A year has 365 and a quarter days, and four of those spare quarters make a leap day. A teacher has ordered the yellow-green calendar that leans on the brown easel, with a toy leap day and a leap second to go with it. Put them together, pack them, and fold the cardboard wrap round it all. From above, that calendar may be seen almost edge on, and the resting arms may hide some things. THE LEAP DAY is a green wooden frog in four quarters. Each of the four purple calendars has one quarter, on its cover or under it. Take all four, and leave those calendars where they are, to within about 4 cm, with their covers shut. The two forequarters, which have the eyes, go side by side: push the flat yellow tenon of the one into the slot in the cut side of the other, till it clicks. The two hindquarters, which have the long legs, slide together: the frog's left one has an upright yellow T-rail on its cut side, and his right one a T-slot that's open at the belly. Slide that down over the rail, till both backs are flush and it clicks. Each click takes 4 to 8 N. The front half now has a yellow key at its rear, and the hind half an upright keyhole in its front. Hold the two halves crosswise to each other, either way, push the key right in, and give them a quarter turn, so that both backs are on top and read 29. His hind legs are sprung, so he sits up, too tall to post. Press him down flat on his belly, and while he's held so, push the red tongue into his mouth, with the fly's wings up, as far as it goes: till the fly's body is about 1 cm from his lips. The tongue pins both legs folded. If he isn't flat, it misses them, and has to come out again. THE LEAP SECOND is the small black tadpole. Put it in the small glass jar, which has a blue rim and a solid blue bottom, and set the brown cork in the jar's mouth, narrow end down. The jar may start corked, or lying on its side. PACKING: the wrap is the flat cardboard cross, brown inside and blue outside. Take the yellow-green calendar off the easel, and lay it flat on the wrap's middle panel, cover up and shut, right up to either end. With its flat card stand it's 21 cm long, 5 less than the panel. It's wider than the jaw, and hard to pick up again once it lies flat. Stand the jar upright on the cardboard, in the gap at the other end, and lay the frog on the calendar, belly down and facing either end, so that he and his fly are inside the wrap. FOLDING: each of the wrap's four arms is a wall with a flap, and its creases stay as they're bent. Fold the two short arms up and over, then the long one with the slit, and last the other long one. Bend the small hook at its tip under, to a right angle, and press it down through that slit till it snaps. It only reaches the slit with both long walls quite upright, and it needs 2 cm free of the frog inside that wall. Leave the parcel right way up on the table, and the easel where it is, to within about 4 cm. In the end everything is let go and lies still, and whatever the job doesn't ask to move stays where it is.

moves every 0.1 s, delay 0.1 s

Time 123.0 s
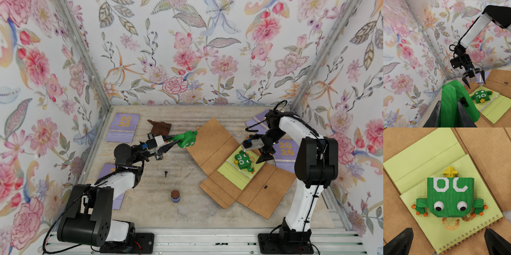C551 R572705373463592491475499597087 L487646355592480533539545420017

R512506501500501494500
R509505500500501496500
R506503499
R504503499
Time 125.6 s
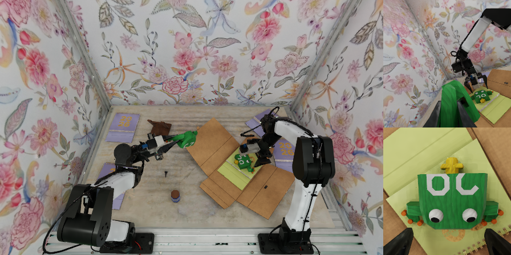C551 R572714373468594491477501597087 L487646355592480533539545420017

R492509501
R494506501
R496503503
R497502502
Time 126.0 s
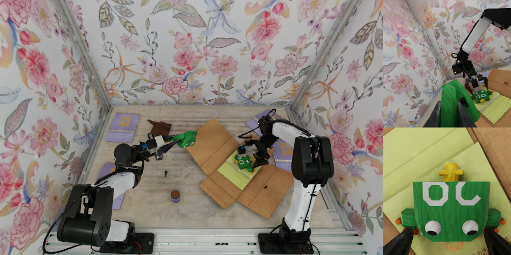C551 R570716373469595492476500597087 L487646355592480533539545420017

R497502501
R497502500
R497502500
R497502500
R497502500
R497502500
R497502500
R497502500
R497502500
R497502500
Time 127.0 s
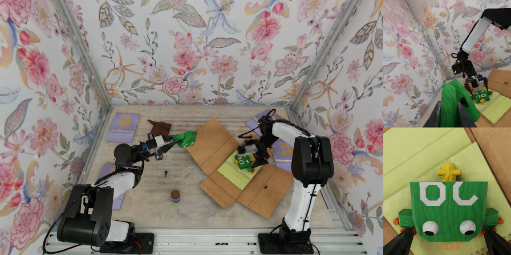C551 R570716373468595493476499597087 L487646355592480533539545420017

R498502500
hold
hold
hold
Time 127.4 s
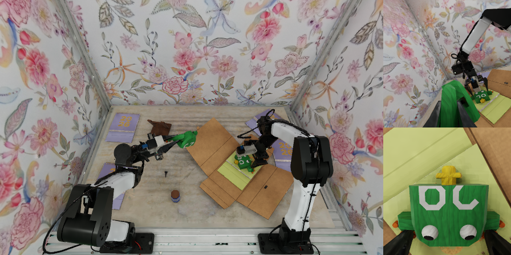C551 R569716373469595492476500597087 L487646355592480533539545420017

hold
R500500500500500500460 L501499509494500496490
R500500500500500500460 L503498518487499491490
R500500500500499500460 L505498524481500488490
R500500500500500500460 L506495525479501486490
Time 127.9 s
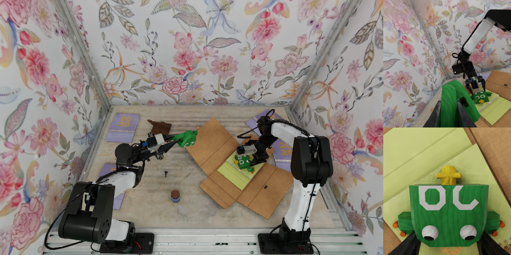C551 R569716373469595492476500597065 L487648358591479535540537417017

R500500500500500500460 L506491524480501485490
R500499500500500500460 L506490523480502485490
R500484500 L506491521482502486490
R499469500501501501490 L505491519484502487490
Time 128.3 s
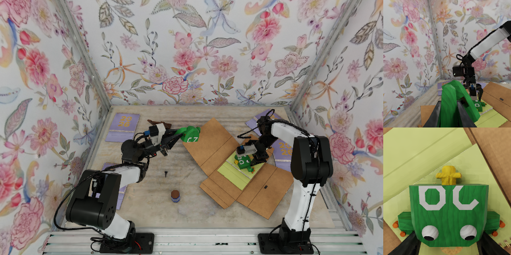C551 R569716373469595492476500597065 L489648365589477540543512411017

R498455500502502501490 L505492517486502488490
R498459499502502501490 L503492512491501491490
R496453493503507503490 L504492513490502491490
R493447488503511505490 L505492514488502490490
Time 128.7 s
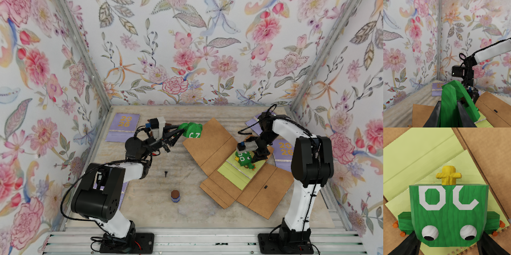C551 R569711374469595493478500597065 L490648370587475542543495410017

R492447487503512505490 L506493515489502490490
R489446485503516507490 L506495518485502489490
R486448484502520508490 L507495520483503487490
R483447488503524510490 L508495524480503486490
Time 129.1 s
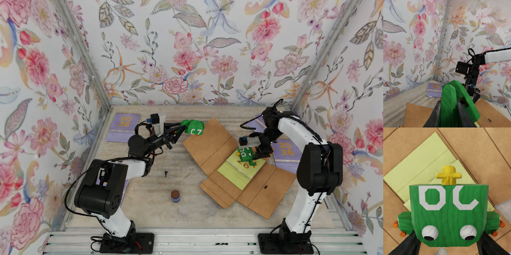C551 R568698372467594500491496599065 L492648374585474545540478411017

R481447492504525512490 L509499526477503485490
R480448494504526514490 L508500525476503485490
R480451495504526515490 L507500525476503485490
R478452496503525516490 L508499525476503485490
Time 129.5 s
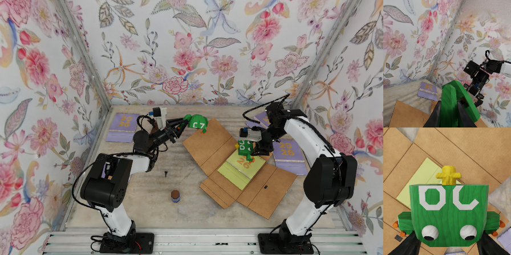C551 R565685370463592512515494599065 L494648381583473549534454418017

R477451497503524517490 L508499525476503485490
R476451498503524519490 L509500525476503485490
R476450499504524520490 L509501525476503485490
R476449500504523521490 L509501525476503485490
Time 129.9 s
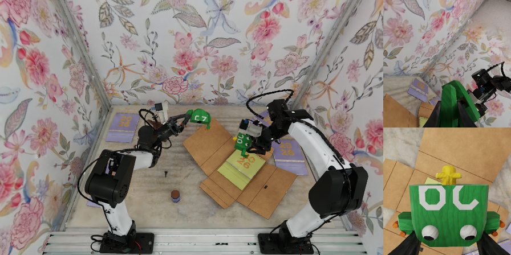C551 R559675368457588520539498592065 L496649388580474554525432431017

R475450500503522522490 L509501525476503485490
R474453500502521523490 L509499522478504485490
R474453500502520524490 L511497520479506485490
R474453500502519525490 L509498513486505489490
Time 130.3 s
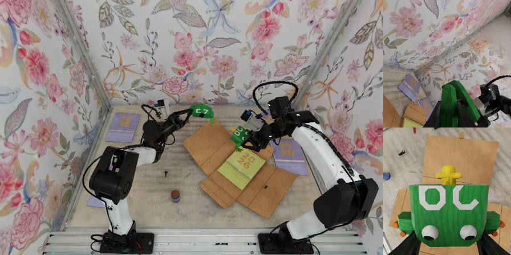C551 R553666367450581529559507581065 L498649395577476559513416448017

R474452500502518525490 L506498508492504493490
R473452500502517526490 L504499504496503496490
R472452500502516527490 L504498503499502497490
R473453499501515528490 L504497503
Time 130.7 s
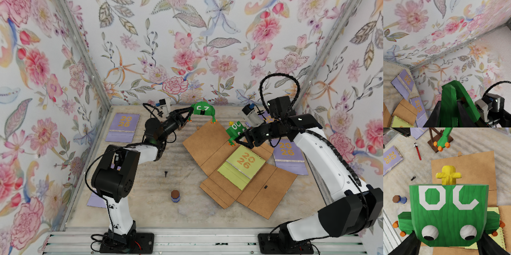C551 R547658366442573536571523567065 L499650397577477559506410457017

R473453500501514528490 L504496502
R474453500501513528490 L504496502
R473453500501512529490 L504496502
R474454499500511529490 L504496501
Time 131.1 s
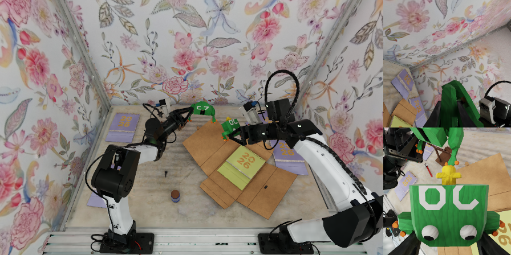C551 R539653364434564540574543552065 L499650398577477560506409458017

R474453498500510530490 L504496501
R475453498500509530490 L504496501
R475453497500507531490 L504496501
R475454497500506531490 L504496501
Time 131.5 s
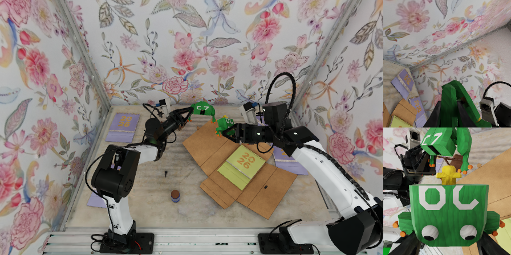C551 R532650362427554542568564537065 L499650398577477560506409458017

R476454496500505531490 L504495501
R476454495500504531490 L502494499
R477454495500503531490 L501494498
R478454494499502531490 L501495498
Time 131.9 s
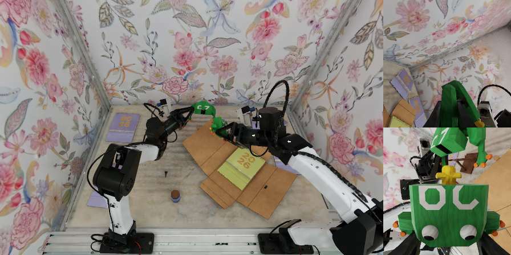C551 R524649361419542541554581522065 L500650398577477560505409458017

R479455493499501531490 L501495498
R479460494498500531490 L501495498
R479465494497499530490 L501496498
R479467495497498530490 L501496498
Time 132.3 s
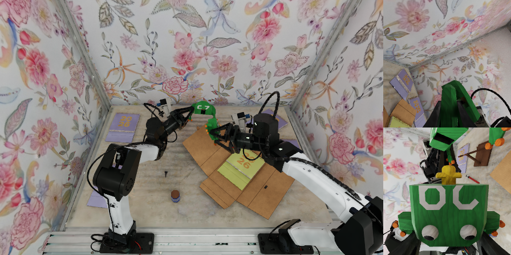C551 R517650359413531539536593506065 L500650398577477559505409458017

R479470496497498530490 L501496498
R480476498496497529490 L501496498
R481479499497496527490 L501496498
R487472500502497523490 L501496499
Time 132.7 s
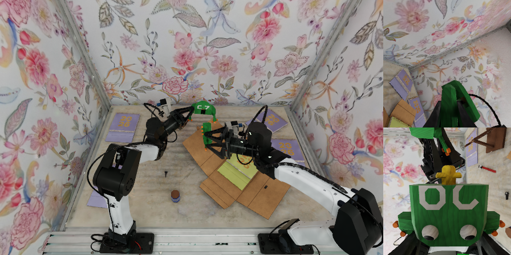C551 R510654357408519535516598489065 L500650398577476559505410458017

R493465505507498519490 L501497499
R498459509511499515490
R500461511512500513490
R501464511512500511490
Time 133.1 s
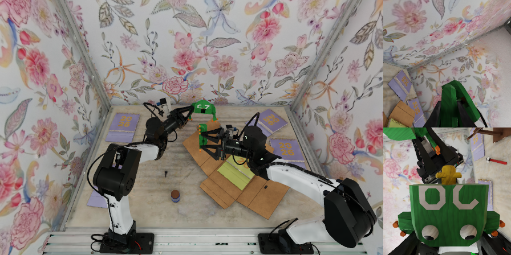C551 R507656359406512533506598481065 L500649398577475559504410456017

R502463512512500510490
R502461512513500510490
R501460511514500509490
R501460510514500509490
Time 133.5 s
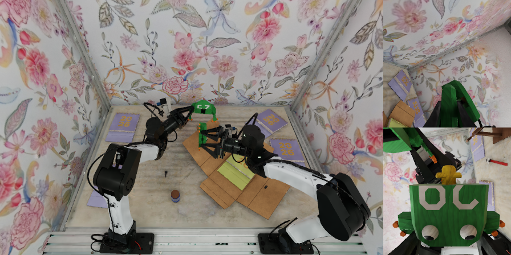C551 R507657362406511533504598479065 L500649398577475559504410456017

R502460509514500509490
R502461507514501508490
R502461504514501508490
R502461503514500508490
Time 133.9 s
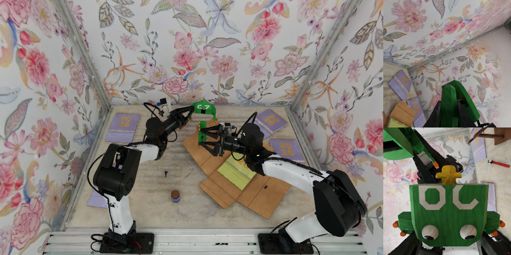C551 R507657364406510533502598479065 L500649398577475559504410456017

R502461502514500508490
R502462502514500507490
R502462503514501507490
R502462502514501507490
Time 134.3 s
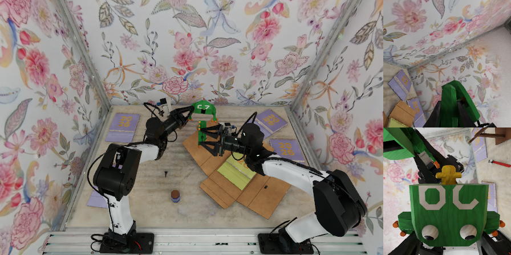C551 R506657364406509533502598479065 L500649398577475559504410456017

R502462502514501507490
R502462503514501507490
R502462503514501507490
R502462502514501507490
R502463503514501507490
R502462503514501507490
R502462502514501507490
R502462502514501507490
R502462503514501507490
R502462503514501507490
R502462503514501507490
R502462503514501507490
R502462503514501507490
R503465502513501507490
R503473501511500505490
R503481499508500504490
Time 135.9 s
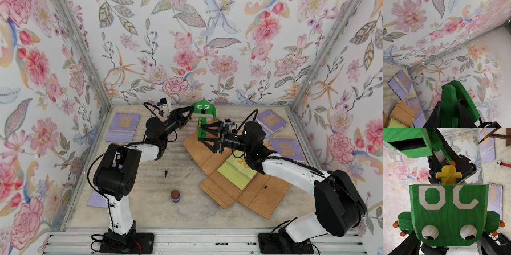C551 R506652365406504534498599484065 L500649398577475559504410456017

R502485498506500503490
R502487498506500502490
R502488498505500502490
R502488497505500502490
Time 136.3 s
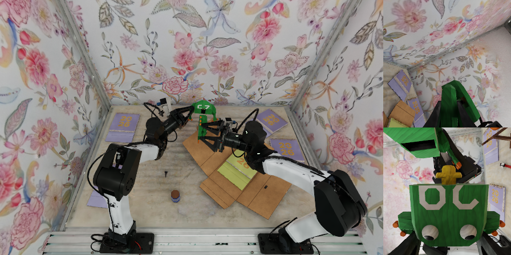C551 R506650365406502534497599486065 L500649398577475559504410456017

R502488498505500502490
R502488497505500502490
R502488498505500502490
R502488498505500502490
R502488497505500502490
R502488497505500502490
R502488497505500502490
R502488498505500502490
R502488497505500502490
R502489497505500502490
R502490498505500502490
R502490498504500501490
R502491498504500501490
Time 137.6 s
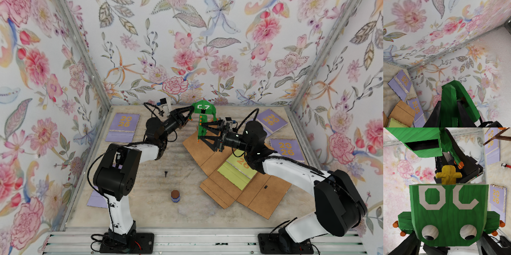C551 R506650365406501534497599487065 L500649398577475559504410456017

R502491498504500501490
R502491498504500501490
R502491498504500501490
R502491497504500501490
R502491498504500501490
R502491498503500501490
R502492498503500501490
R502492498503500501490
R502492498503500501490
R501492498503500501490
R501492498503500501490
R501493498
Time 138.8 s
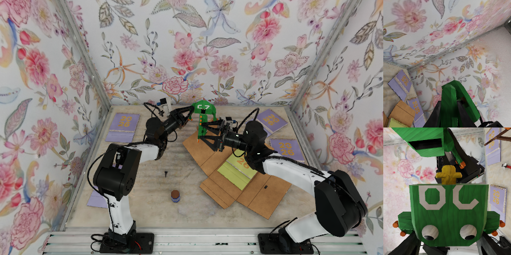C551 R507649365406501534497599488064 L500649398577475559504410456017

R501493498
R501494498
R501494498
R501494499
R501495499
R501495499
R501493502
R501492505
R500491507502501500490
R499495507
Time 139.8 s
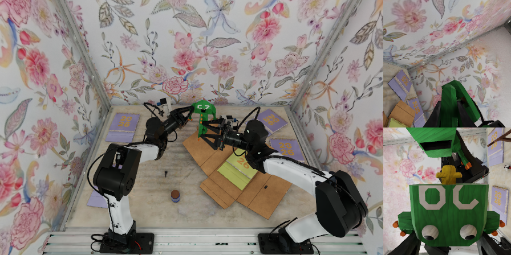C551 R507647366406499535496599490064 L500649398577475559504410456017

R499501508
R499506510
R499509511497500499490
R498512509496500498490
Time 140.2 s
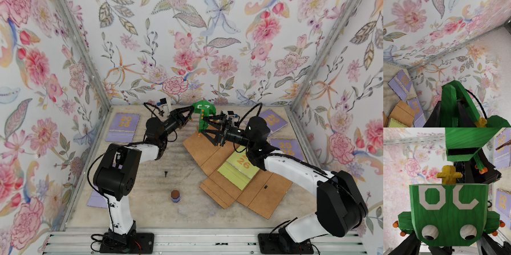C551 R507642368407496535494600494064 L500649398577475559504410456017

R497514505496500498490
R497512504497500498490
R497511503497499498490
R497511503497499498490
R497511503497500498490
R497511504497500498490
R498512504497500498490
R498512504497500498490
R497512504497500498490
R497512504497500498490
R497512504497500498490
R498512504497500498490
R498512504497500498490
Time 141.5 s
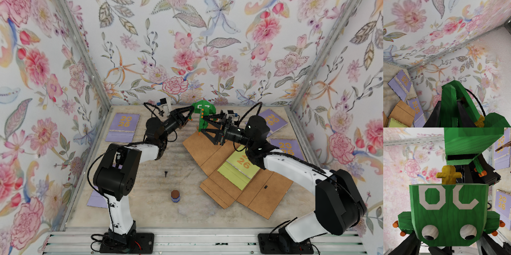C551 R507643369407497535494600494064 L500649398577475559504410456017

R498510503497500499490
R498509502497500499490
R498508502497500499490
R498509502497500499490
R498508502497500499490
R498508502497500499490
R498509502497500499490
R498509502497500499490
R498509502497500499490
R498509502497500499490
R498509502497500499490
R499508502
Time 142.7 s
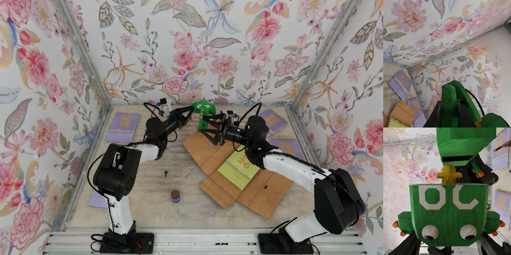C551 R507644369407497535495600493064 L500649398577475559504410456017

R499506501
R499503500
R500503500
R500503500
R500503500
R500503500
R500503500
R500503500
R500502500
R500502500
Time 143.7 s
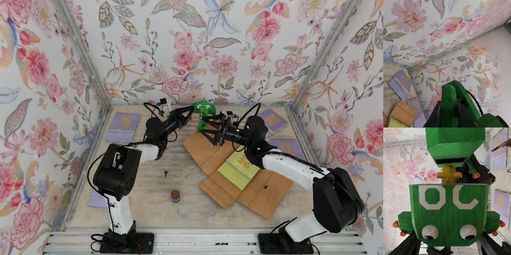C551 R507645369407498536495600492064 L500649398577475559504410456017

R500502500
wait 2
R500502502
R500503503
R500502503
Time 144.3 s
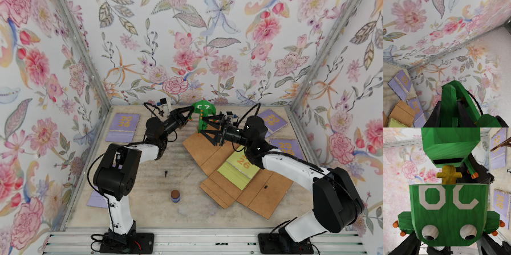C551 R507646370407499536495599491064 L500649398577475559504410456017

R500500502
R501497501
R501497501
R501497501
R501497501
R501497501
R501497501
R501497501
R500497501
R500497500
R500496500
R500496500
R500496500
R500496499
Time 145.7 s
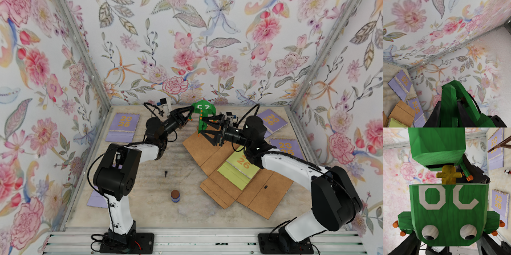C551 R507647370407500536496599490064 L500649398577475559504410456017

R499496499
R499496499
R499496499
R500496499
R499496499
R499496499
R500496500
R500496500
R499496499
R499496499
R500496499
R500496499
R500496500
R500496500
R499496499
R500496500
R500496500
R499496499
R500496500
R500496500
R500496500
R499496499
R500496500
R500496500
R500496499
R500497500
R500497500
R500497499
R500497500
R500497500
R500497500
R500497500
R500497500
R500497500
R500498500
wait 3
R500499502 L500499499
R500499504 L500499498
R501499506 L500498498501501500490
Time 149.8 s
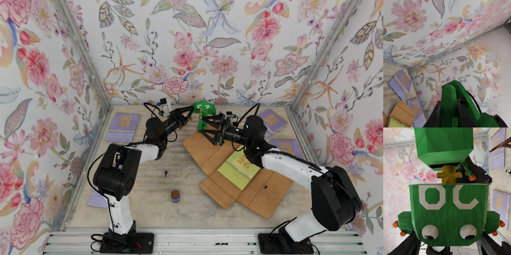C551 R507646371407499536495599491064 L500649398577475559504410456017

R501499507 L500497498
R501499506 L500497497502501500490
R500499506 L501496497
R501490503505501501490 L502507497500501501490
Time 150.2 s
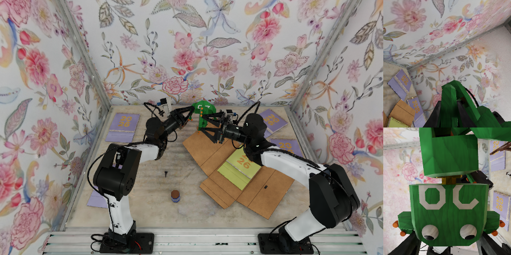C551 R507646373407499536495599491064 L500649398578475558504410456017

R503481500509501502490 L503518497496502504490
R504474499511502503490 L503523497495502505490
R505467498514502504490 L504529498493502506490
R504472499513502504490 L505529497493503506490
R502477499513502503490 L506528496494503506490
